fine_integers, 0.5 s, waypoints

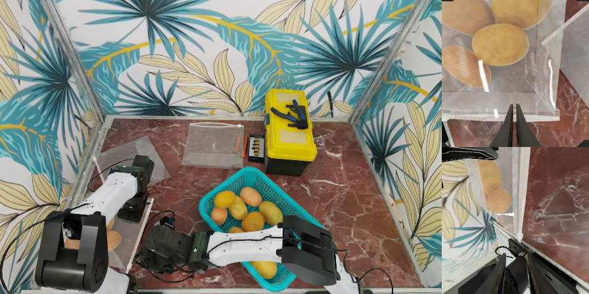R 101 271 85, 6 76 -64, -8 -64 -76, 29. L 245 329 70, 2 29 -96, 99 -15 -2, 4. Camera -118 68 875, 63 -3 -78, -1 -100 3
10142,27120,8460,-22675,1245,-255,2867,24470,32877,7032,-22156,-19021,-3062,356

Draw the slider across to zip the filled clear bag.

10633,27382,7251,-22867,1595,-636,2762,24994,33842,6302,-21672,-18930,-3581,0
